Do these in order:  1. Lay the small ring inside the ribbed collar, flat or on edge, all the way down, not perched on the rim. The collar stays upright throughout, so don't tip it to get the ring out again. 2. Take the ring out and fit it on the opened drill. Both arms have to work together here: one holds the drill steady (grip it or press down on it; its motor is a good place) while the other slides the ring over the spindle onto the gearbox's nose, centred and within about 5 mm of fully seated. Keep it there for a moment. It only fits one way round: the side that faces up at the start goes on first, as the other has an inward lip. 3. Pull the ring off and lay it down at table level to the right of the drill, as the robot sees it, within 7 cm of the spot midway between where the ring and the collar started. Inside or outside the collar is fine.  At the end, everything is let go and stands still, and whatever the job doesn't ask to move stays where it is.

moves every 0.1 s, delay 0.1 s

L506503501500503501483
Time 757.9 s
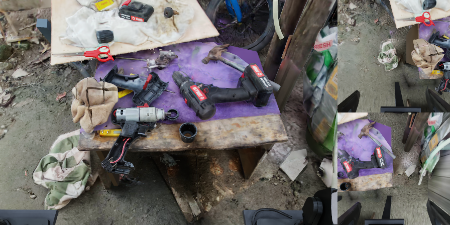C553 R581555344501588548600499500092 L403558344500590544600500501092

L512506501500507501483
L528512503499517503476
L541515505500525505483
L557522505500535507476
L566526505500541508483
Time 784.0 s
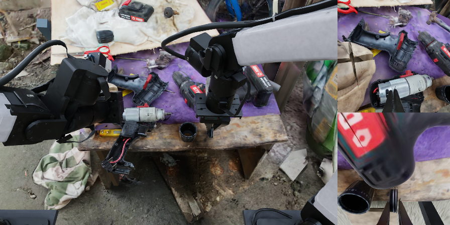C553 R526624336499600500600501500011 L471610346530565570595475483000

R503505496
R502503497
R501502498
hold
hold
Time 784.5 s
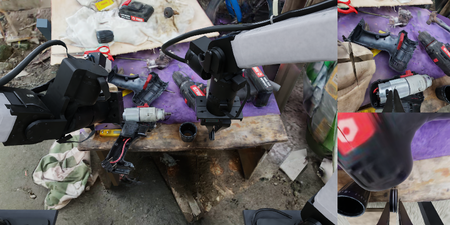C553 R527626335501600499600499500011 L471610346530565570595475483000

hold
R500500500500500500533
R500500500500500500533
R500500500499500500523
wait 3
R499498501
R499497501
R498487502503500502500
R498478503506500504500
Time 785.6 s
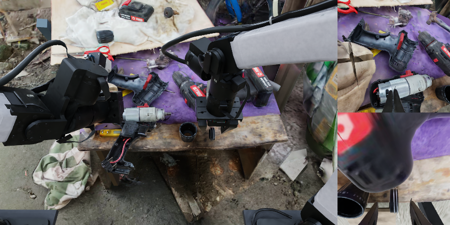C553 R528626335501600499600499500043 L471610346530565570595475483000

R497467504509500507500
R496459505511500508500
R497469503510496507500 L500501500
R498481503509491506500 L500501500
R499491501510478506500 L499505500499500501500
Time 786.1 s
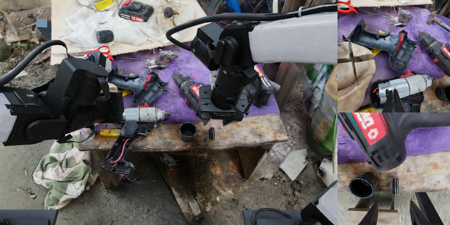C553 R527617335495600508600505501043 L471610346530565570595475483000

R501497499511467506500 L498510500498500502500
R502499498514454507500 L498514499498500503500
R501499497517446508500 L498516498497500503500
R501499496518440508500 L497517498497500504500
R499499495519436508500 L496517499497500504500
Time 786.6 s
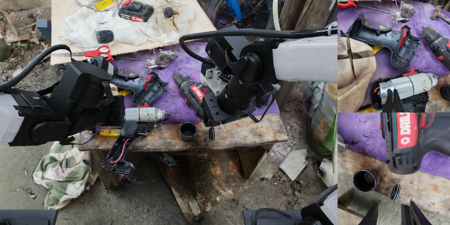C553 R527617336480596520589509545043 L470614346528567569596477484000

R497500494519434509500 L497515499497500503500
R496500493520432510500 L497514498498501503500
R494498493520437510500 L497511499
R492497493519442511500 L496512498497501503500
R491497493514455509500 L495513497497501504500
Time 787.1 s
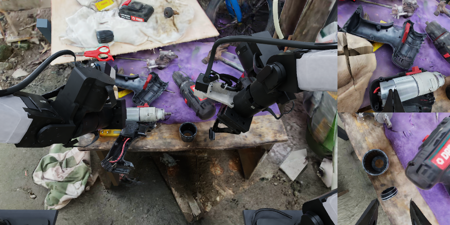C553 R529619335458589517535499594043 L470617346527568568596478484000

R492498494510466508500 L495512497497500504500
R493496495507479507500 L495512497497500504500
R495494498505487506500 L495512497497500504500
R496494500503493505500 L495512497497501504500
R497495500502496504500 L495512497497501503500
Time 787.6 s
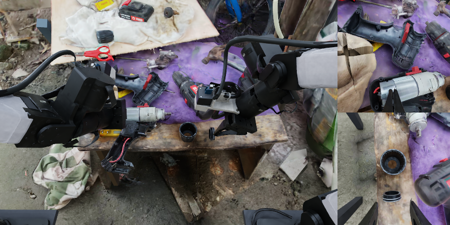C553 R528619334449586509502490600043 L470617346527568568596478484000

R497495500501498504500 L495512497497501503500
R497495500500499504500 L495512497497500504500
R498496500500499503500 L495512497497500504500
R498496501 L495511497497500503500
R499497501 L495512497497500503500
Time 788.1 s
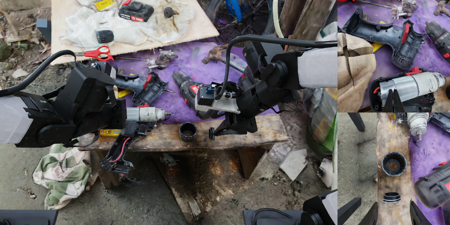C553 R527619333447584508500490599043 L471617346527568568596478483000

R499498501 L495512497497500503500
R500498502 L495512497497500503500
R500498502 L495512496496500503500
R500498502 L495512496496500503500
R500498502 L495511496497500503500
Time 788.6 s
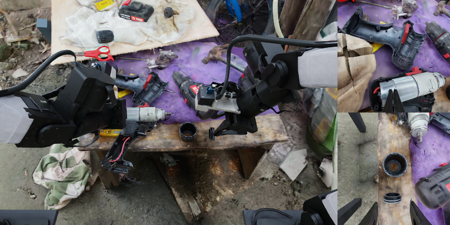C553 R527619333446584508500490600043 L471617346527568568596478483000

R500498502 L495511497497500503500
L495512496496500503500
L495512496496500503500
L495511497497500503500
L495511497497500503500
R501502501 L495512496496500503500
R502504501501500498500 L495511496496500503500
R502513501498500497500 L495511497497500503500
R503520501497500496500 L495511497497500503500
R503520500496499496500 L495511497497500503500
R503519499496499496500 L495511496497500503500
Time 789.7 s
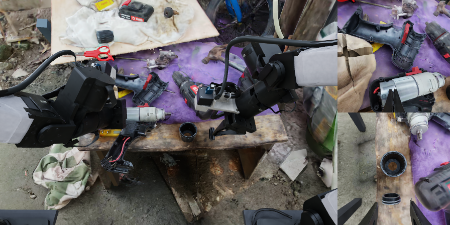C553 R527621334447584507500492600043 L471617346527568568596478483000

R502518499497500497500 L495512496496500503500
R502517500497500497500 L495512497496500503500
R502516499497500497500 L495511497497500503500
R502516498496500497500 L495511496497500503500
R502512499498500498500 L495511496496500503500
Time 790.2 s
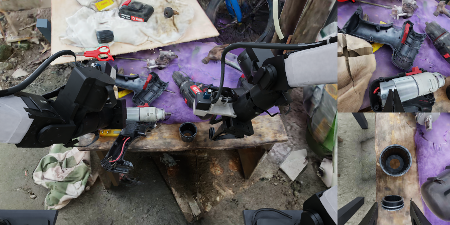C553 R528626334448586503499497600043 L471617346527568568596478483000

R502512499498500498500 L494512496496500503500
R501512499 L495511497497500503500
R502512498497500498500 L495511497497500503500
R502510497498500498500 L495512496496500503500
R502508498 L495512496496500503500
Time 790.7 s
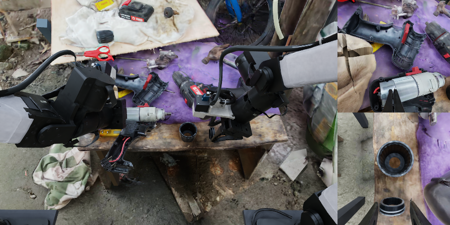C553 R528628334449586501499498600043 L471617346527568568596478483000

R502507498 L495511497497500503500
R502507498 L495511496497500503500
R502507498 L495512496496500503500
R502506498 L495512496496500503500
R502504497 L495511496497500503500
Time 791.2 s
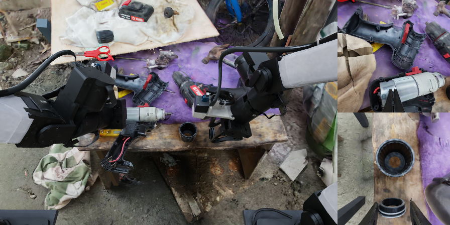C553 R528629334449586501499499600043 L471617346527568568596478483000

R501503497 L495511497497500503500
R501503497 L495512497496500503500
R501502497 L495512496496500503500
R501502496 L495511497497500503500
R500502496 L495511497497500503500
R500501497 L495511496496500503500
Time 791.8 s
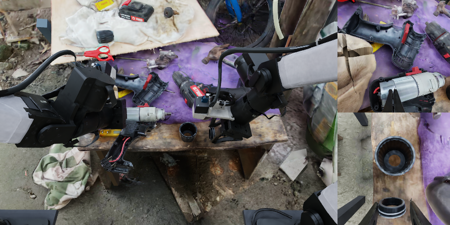C553 R528630334450587501499499600043 L471617346527568568596478483000

L495511496496500503500
L495511497497500503500
L495511497497500503500
R500500500499500500460 L495512496496500503500
R500500500500500500460 L495512496496500503500
R500500500500500500467 L495513497497500503500
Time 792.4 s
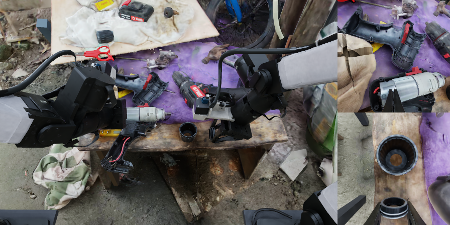C553 R528630333450587500499499600033 L471617346527568568596478483000

R500500500500500500467 L495513497497500503500
R500495500501500500467 L495514496496500503500
R500491500502500501490 L494514495496500504500
R500478501506500502490 L494514495496500504500
R499464503511500503490 L494514495496500503500
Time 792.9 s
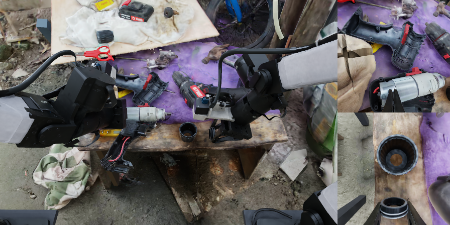C553 R528630333450587500499499600034 L471617346527567569596478483000

R498456504514500504490 L494514495496500503500
R499456504514500504490 L494514495496500504500
R494469505508500500490 L494514495496500504500
R488480509504500497490 L494514495496500503500
R475489517500500491490 L494514496496500503500
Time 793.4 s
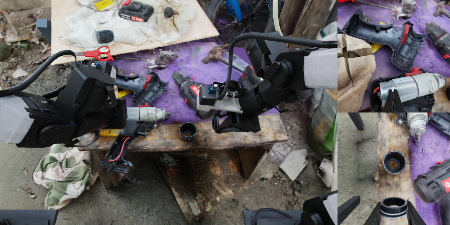C553 R528617333448585510499487599034 L471617346527567569596478483000

R466495524497500486490 L494514495496500504500
R471498522497502487490 L494514495496500504500
R472500524497503486490 L494514495496500504500
R472499523497504485490 L494514495496500503500
R470499524498503487490 L494514495496500503500
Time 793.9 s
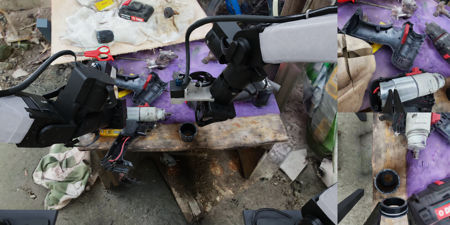C553 R517617338464593501494497600034 L471617346527567569596478483000

R475500521499503488490 L494514495496500504500
R479500520500503490490 L494514495496500504500
R483500516502502494490 L494514495496500503500
R488502513503502496490 L494514495496500503500
R491504510503501497490 L494514495496500504500
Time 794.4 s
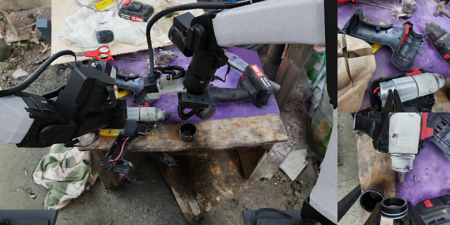C553 R508620344477597497495502600034 L471617346527567569596478483000

R492504509502501498490 L494514495496500504500
R492503507 L494514495496500503500
R491502508 L494514495496500504500
R490502509503500500490 L494514495496500504500
R490501509503500500490 L494514495496500503500
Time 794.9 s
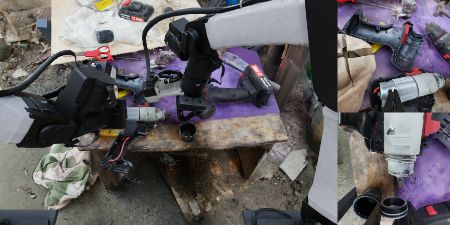C553 R508624344481598495495504600034 L471617346527567569596478483000

R490500508503500500490 L494514495496500503500
R490499509504500500490 L494514495496500504500
R490498508504500501490 L494514495496500504500
R491497508503500501490 L494514495496500503500
R492496507 L494514495496500504500
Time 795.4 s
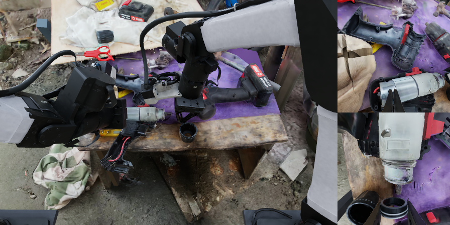C553 R507626345482598496495503600034 L471617346527567569596478483000

R492496507 L494514495496500504500
R492495506503500501490 L494514495496500503500
R493495506503500501490 L494514495496500503500
R494496505 L494514495496500504500
R496497504 L494514495496500504500
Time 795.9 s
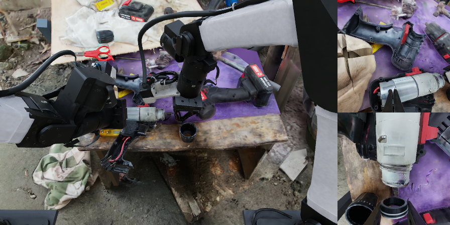C553 R506625346482598497495502600034 L471617346527567569596478483000

R498499503 L494514495496500503500
L494514495496500503500
L494514495496500504500
L494514495496500504500
L494514495496500503500
R498500499 L494514495496500503500
R497500499 L494514495496500504500
R493500497500501501490 L494514495496500504500
R490499497 L494514495496500503500
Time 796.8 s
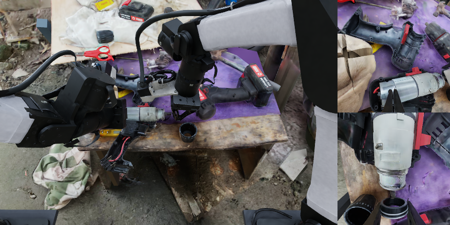C553 R505625347481598498495501600034 L471617346527567569596478483000

R489499496 L494514495496500503500
R489499496499502501490 L494514495496500504500
R493499497 L494514495496500504500
R494499498 L494514495496500503500
R493499498 L494514495496500504500
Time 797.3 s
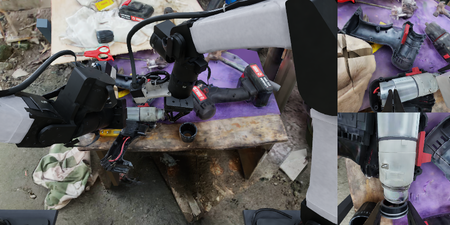C553 R501624345480598499496500600034 L471617346527567569596478483000

R493499498 L494514495496500504500
R495499498 L494514495496500503500
R497498499499501501490 L494514495496500504500
R500498501499502501490 L494514495496500504500
L494514495496500504500
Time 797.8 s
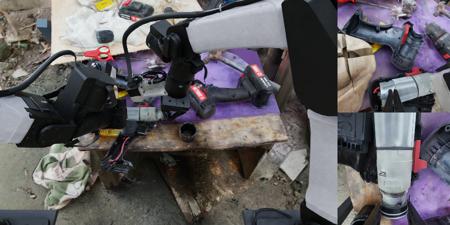C553 R499624346480598500498500600034 L471617346527567569596478483000

L494514495496500503500
L494514495496500503500
L494514495496500504500
L494514495496500504500
L494514495496500504500
L494514495496500504500
L494514495496500504500
R499499498 L494514495496500503500
R499499498 L494514495496500503500
R499499498 L494514495496500504500
L494514495496500504500
L494514495496500503500
R500501499 L494514495496500503500
R501504500 L494514495496500504500
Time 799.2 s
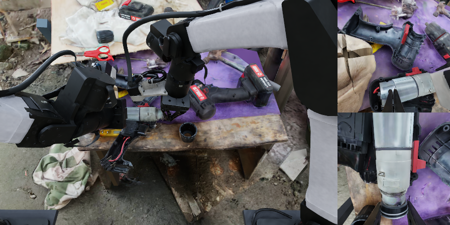C553 R499624346480598499499500600034 L471617346527567569596478483000

R502506500 L494514495496500504500
R501508499 L494514495496500503500
R501509499 L494514495496500503500
R501510499 L494514495496500504500
R501510498500499503490 L494514495496500504500
R500509497500499506490 L494514495496500504500
R500507496500499509490 L494514495496500503500
R501505495500499510490 L494514495496500503500
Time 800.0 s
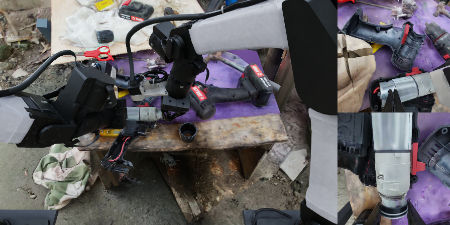C553 R498625346474597499499501600034 L471617346527567569596478483000

R501505495500499512490 L494514495496500504500
R500504495500498513490 L494514495496500504500
R500503495500498512490 L494514495496500503500
R500503495500498511490 L494514495496500503500
R500502497501498509490 L494514495496500504500
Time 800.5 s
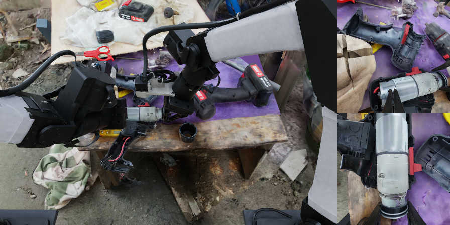C553 R497625346457590498500502600034 L471617346527567569596478483000

R500501497501498507490 L494514495496500504500
R501501498502499504490 L494514495496500503500
R501501498 L494514495496500503500
R502501498 L494514495496500504500
R502501498 L494514495496500504500
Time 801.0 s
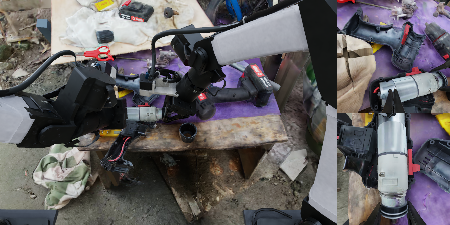C553 R497625346450586497500503600034 L471617346527567569596478483000

R502501498 L494514495496500503500
R502501498 L494514495496500503500
R502501498 L494514495496500504500
R502501498 L494514495496500504500
R502501498 L494514495496500503500
